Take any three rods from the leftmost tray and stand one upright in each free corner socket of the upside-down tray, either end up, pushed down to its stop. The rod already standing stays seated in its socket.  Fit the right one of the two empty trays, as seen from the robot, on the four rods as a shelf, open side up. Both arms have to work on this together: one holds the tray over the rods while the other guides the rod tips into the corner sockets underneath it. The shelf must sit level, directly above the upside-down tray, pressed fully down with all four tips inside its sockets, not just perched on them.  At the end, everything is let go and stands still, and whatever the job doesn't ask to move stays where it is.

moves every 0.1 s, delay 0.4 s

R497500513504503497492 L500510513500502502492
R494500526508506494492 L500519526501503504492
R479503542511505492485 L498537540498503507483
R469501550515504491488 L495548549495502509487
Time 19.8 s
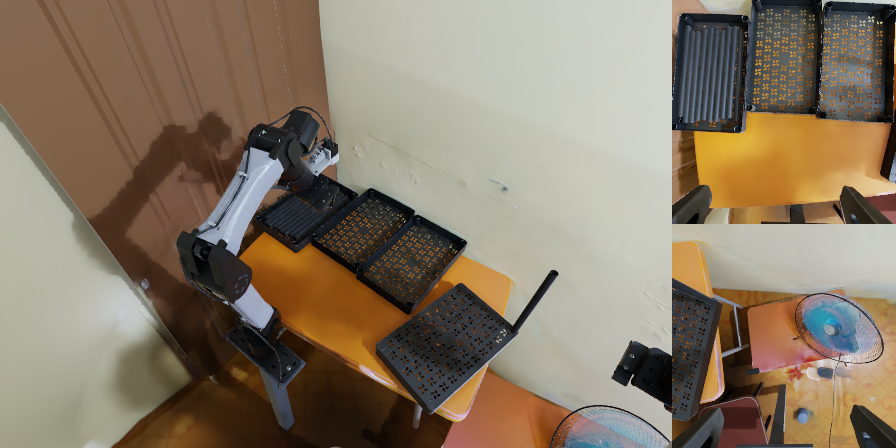C546 R632653308526590536577504436092 L491649419530587539577502436092

R461500554516501491482 L492555552493501511481
R460501556517500491487 L491557552493501511487
R459503558517499492481 L489558550492501512480
R457504559517498493487 L487558548491501513486
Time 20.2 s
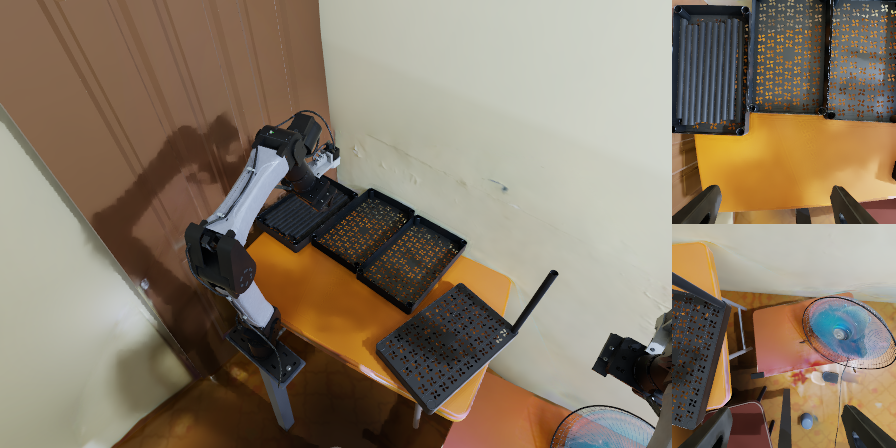C546 R626657316526588539578504438077 L491657425526590535576503435075

R455502560517497494482 L485558546490501513480
R454503562517495494488 L485555545490500513487
R458508566515494495484 L487549543490500511484
R461512568513492496490 L489546538489500510491
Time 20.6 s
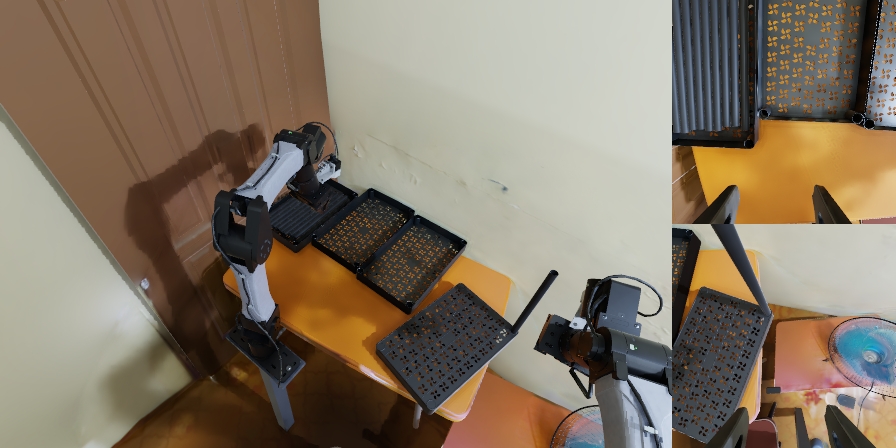C546 R607663333526583550585504448053 L489677440516596522576502435050

R474513572512493496489 L492543529488501508492
R483514575512493496494 L494540521487501507500
R494514578511493496492 L495533512489501505500
R498510581511492496495 L495527508490500504500
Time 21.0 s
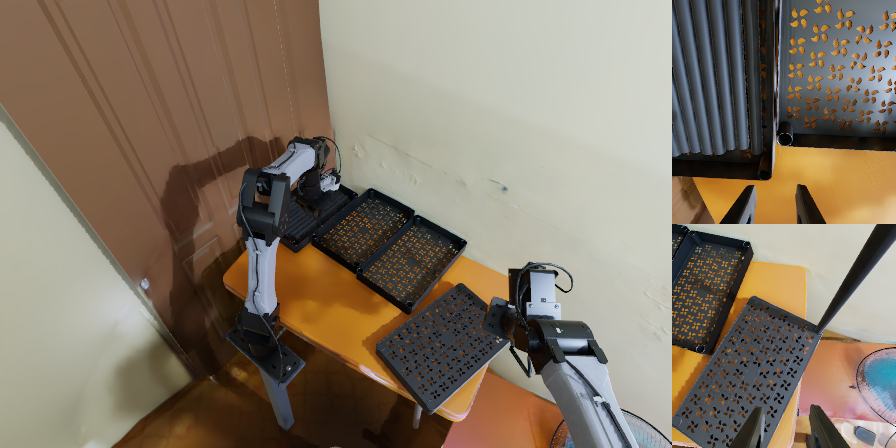C546 R589668351522577560592505460032 L486698453504600508577502436027

R500504584512492496493 L493515501492500504500
R499503584512491497495 L492506498494500503500
R501507582511492497493 L491501493494500503500
R502511580509492497495 L491499492494500503500
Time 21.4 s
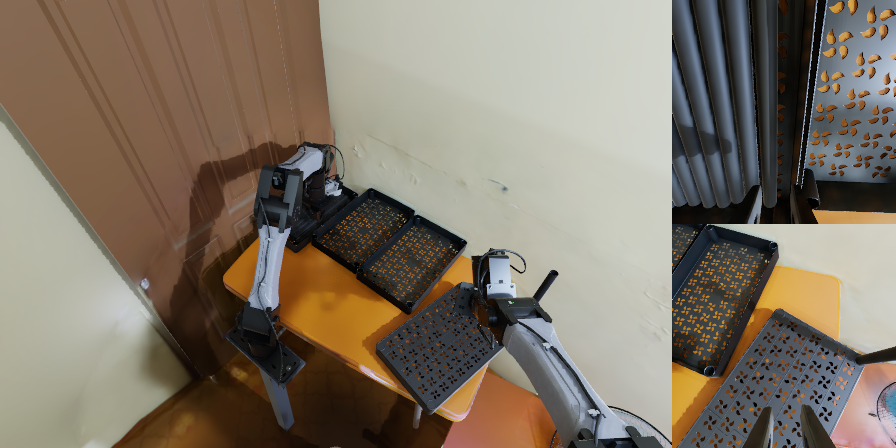C546 R584681370520576562594502467020 L487712463500600500576500436022

R501513579508492497495 L491499492495501503500
R501514579508491498500 L491500492495501503500
R502515574509493498500 L491502492495501503500
R504516569509494499500 L494502494496500502500
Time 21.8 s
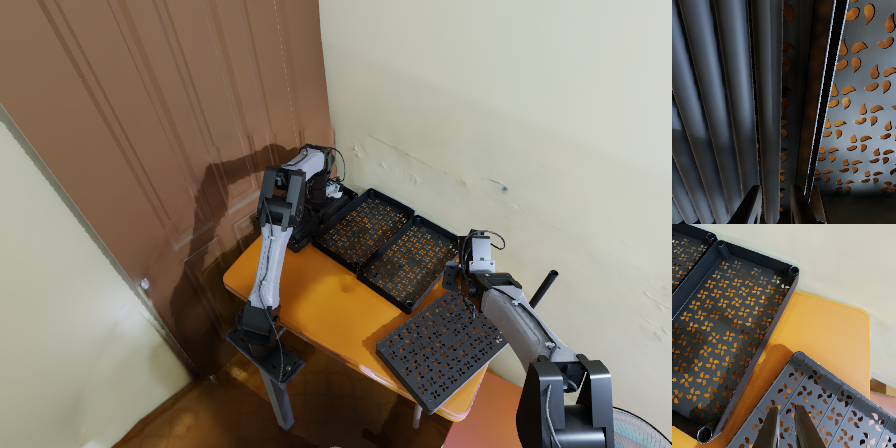C546 R584690394518573566596500473012 L488714465500600499577499436022

R504519555508495499500 L497502496497500501500
R504521546508496500500 L499501498
R504522531505498500500 L500499499
R503520524504498500500
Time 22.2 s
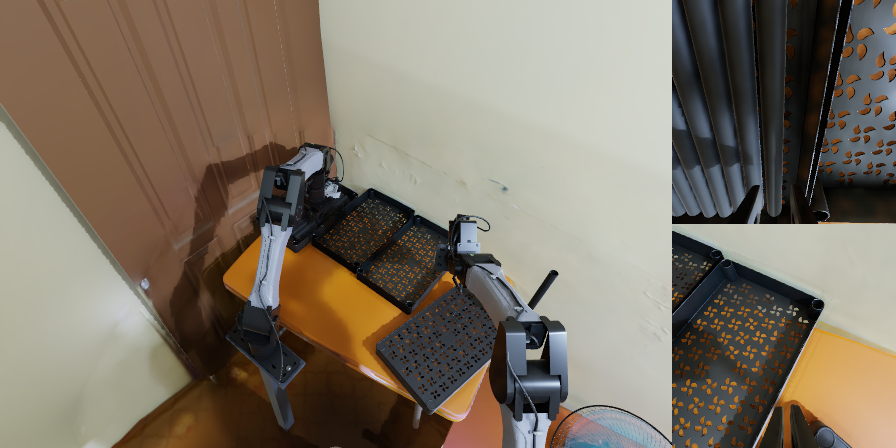C546 R584699416516570570598499478007 L486714464498600496576499436022

R502509517504498500500
R502499514505498500500
R502491513506498500500
R502489513506498500500
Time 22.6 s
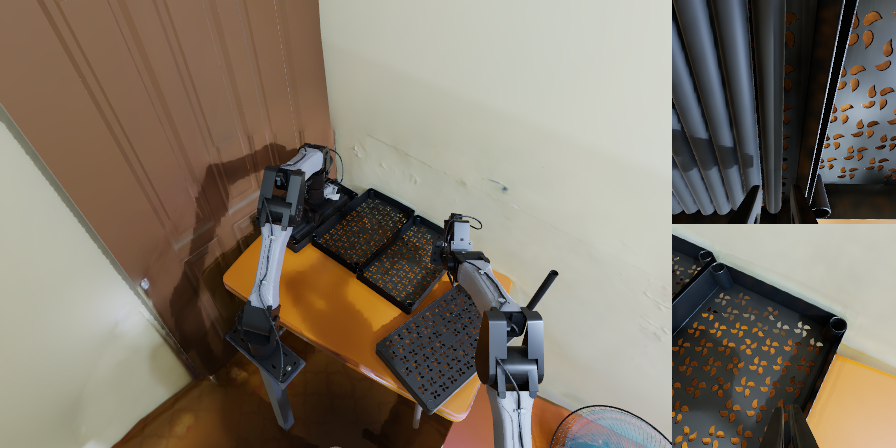C546 R585710427516569571598499480007 L485714463497600493576498435022

R501490512506498500500
R501490512506498501500
R501493510505499501500
R501497507
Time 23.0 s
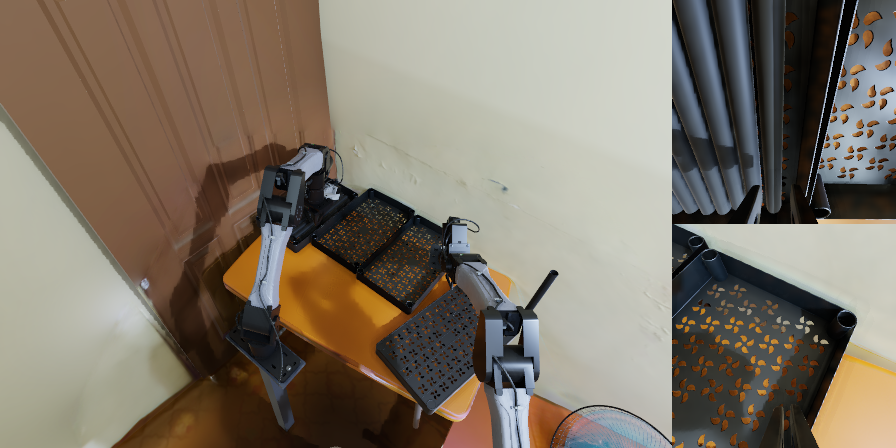C546 R585713428516569570598498480007 L485714463497600493576498435022

R500501503
R499504500
R499503499
hold
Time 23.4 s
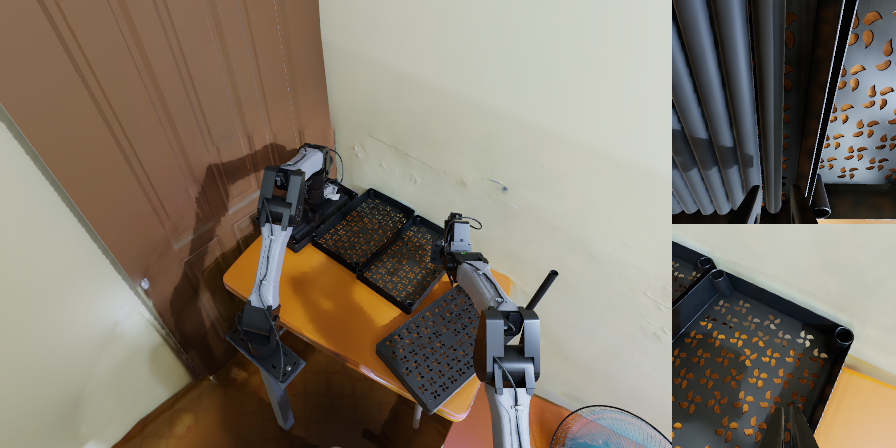C546 R586710430515566574598500481007 L485714463497600493576498435022

R499502499
R499502499
hold
hold
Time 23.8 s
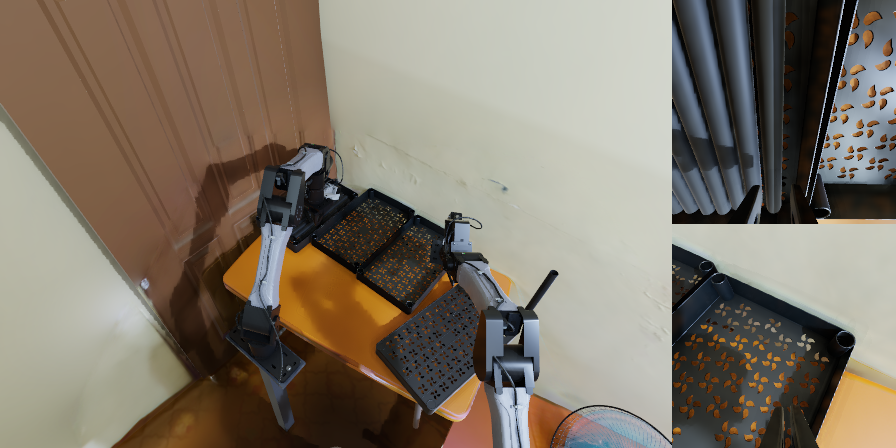C546 R586710431514565574598500481007 L485714463497600493576498435022

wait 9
R501509499 L501507504502500500500
R501517499 L501513507503499500500
R503523497 L501517506
R504528494 L502518504500499500500
R508521491 L504518505
R511510491 L505518506
R511502493 L505518505
R514502487 L506517505
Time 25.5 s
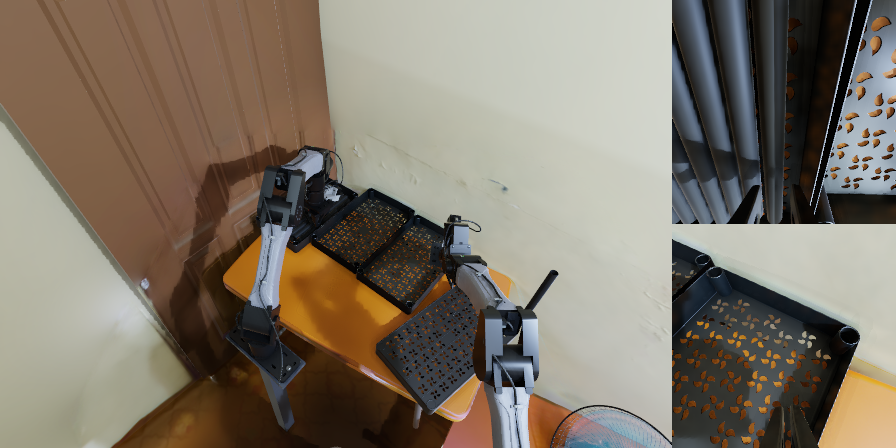C546 R586714431514566574598500481007 L485717463498600495576498435022

R515503483496501499500 L507513506
R516503480495501499500 L508512507
R515504481494501499500 L508512506
R515504481493501499500 L507511505
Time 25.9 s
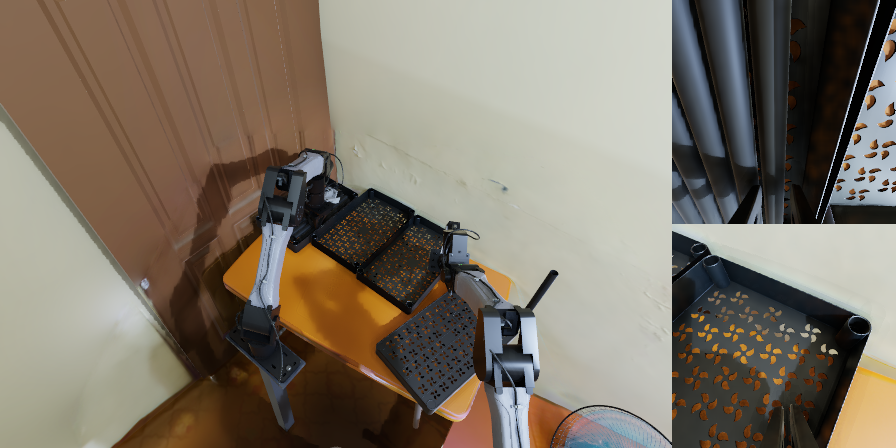C546 R586717431513563577598502482007 L486720464498600494576498435022

R514504480493501499500 L506510504
R514504480493501499500 L506509504
R513504481493501499500 L506509504
R511504483493501499500 L506509504
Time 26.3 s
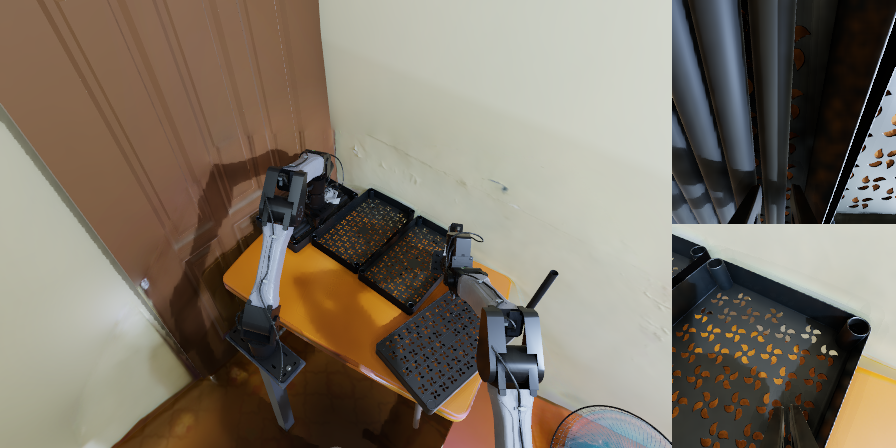C546 R587717429513561578598502482007 L486721465498600494576498436022

R510504484493501499500 L505508503
R510504485493501499500 L504505501
R510504484493501499500 L503501501
R510504484493501499500 L503499501
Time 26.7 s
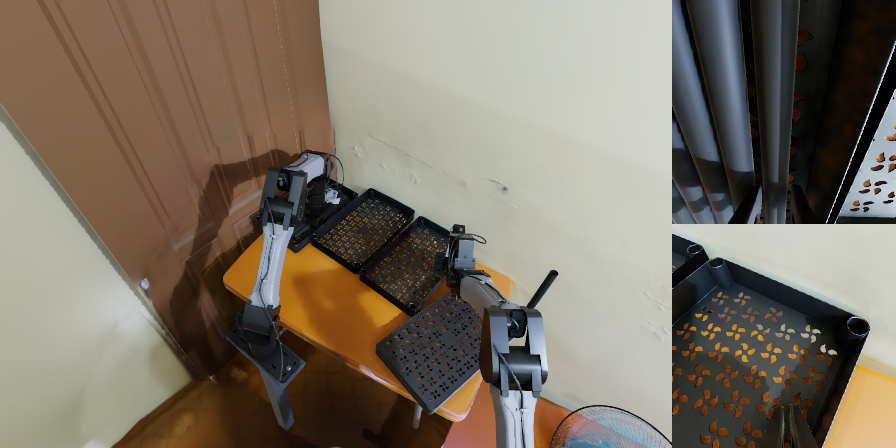C546 R588717428513561578598502482007 L486722465498600494577498436022

R508504486494501500500
R505504490495501500500
R501504493496500500500
R499505494496500500500 L499501498
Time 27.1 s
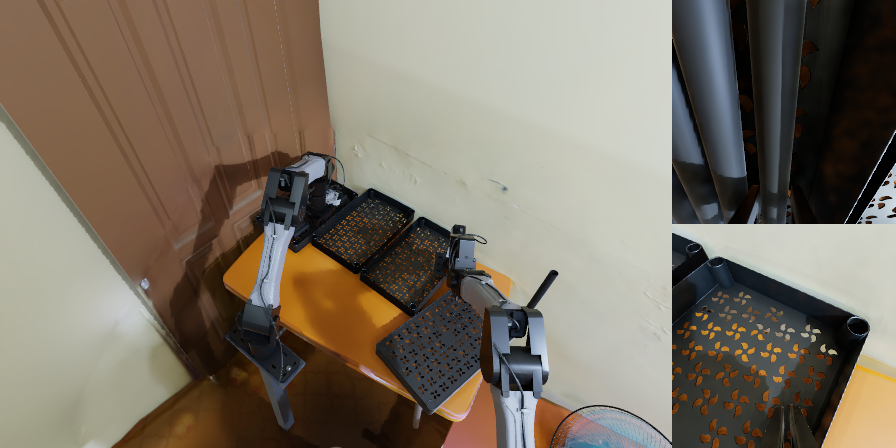C546 R589717427513562578598502482007 L487723466498600494577498437022

R499504494496500500500
R499504496 L499501498
R499503497 L499501498
R499503498
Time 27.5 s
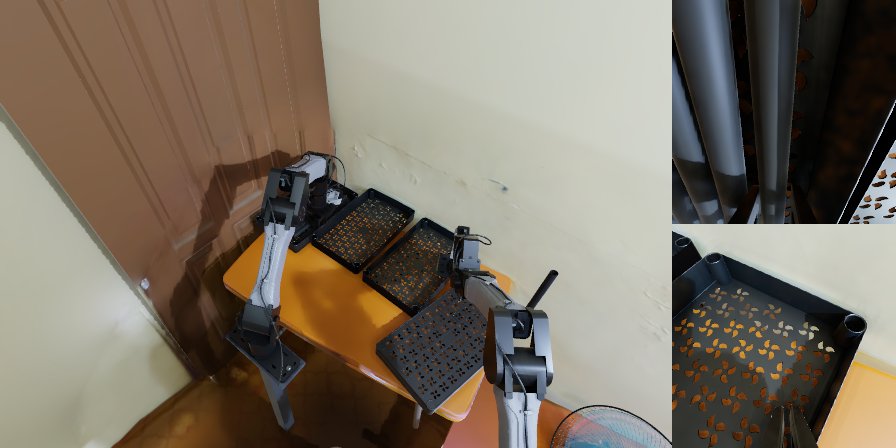C546 R591717425514563576598501482007 L487723466498600495577498437022

R499502499
R499502499 L499501498
R499502500
R499502500
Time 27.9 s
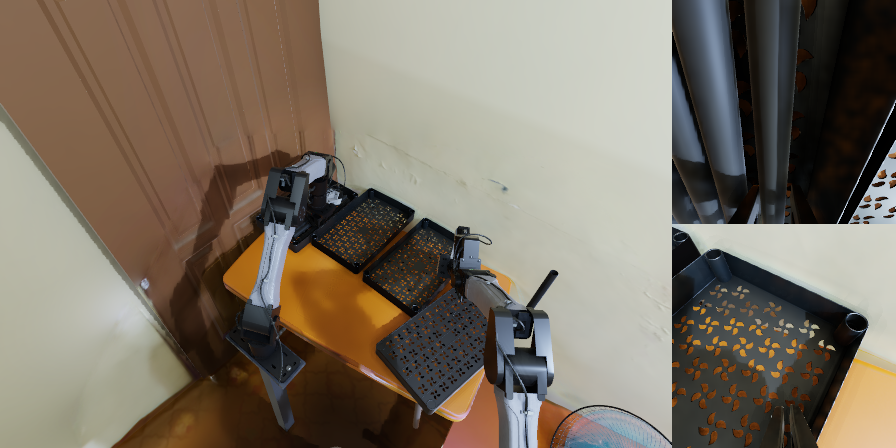C546 R591717425514565575598501482007 L487723466498600495577498437022

R499502500
R499502500
R499502500
R499502500
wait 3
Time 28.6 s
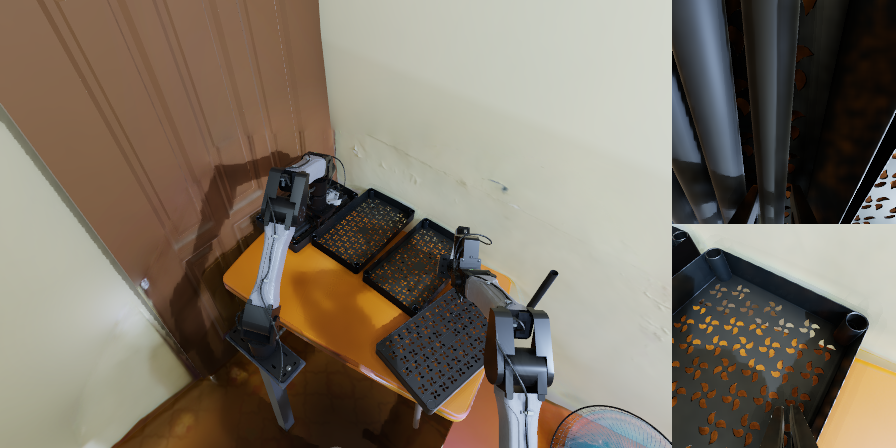C546 R591717425514565575598501482007 L487723466498600494577498437022

R498501499498500500500 L499499500499500500478
R496500498496501500500 L500499500499500500478
R494495499496501500500 L500490497499501499484
R494490501496501500500 L500481494499501498485
R493476504 L501464497502501496485
R492463509 L504448500505502493490
R492443511509500500500 L513436503512506488490
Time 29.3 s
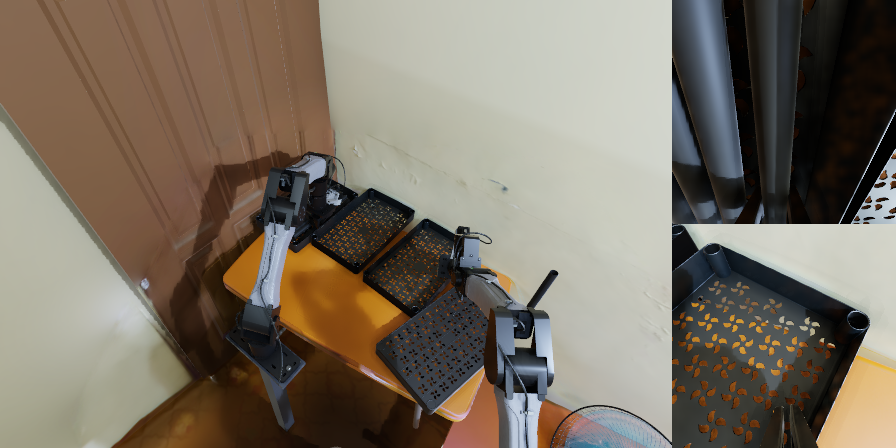C546 R591717423514568572598500481007 L487723466498600494577498437016

R491425512516500501500 L522427509519510483490
R488416497520497501500 L532423503523514479490
R485401485526494501500 L540427497524517476490
R485404470528490502500 L548436490522520475490
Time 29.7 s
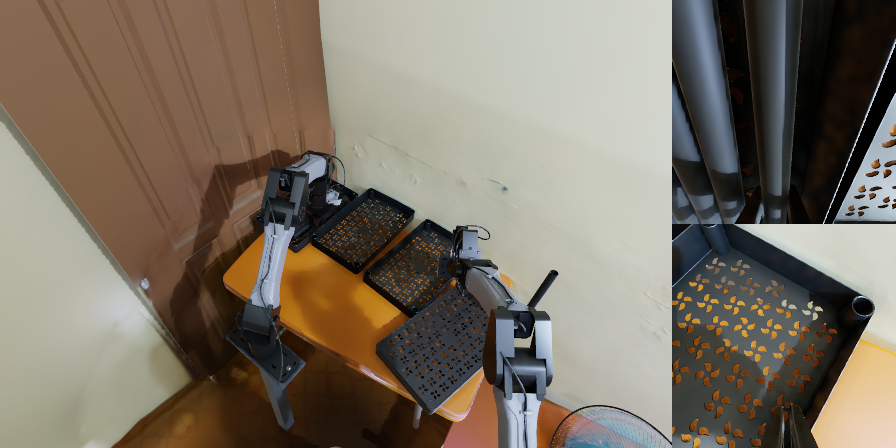C546 R590716420514575564598497482007 L487721465499600494577497436016

R485411468531485502500 L557440486522523474490
R486427462528483503500 L562444483522524473490
R487438457526482503500 L563445481521525472490
R492443454524482503500 L563448481520524470490
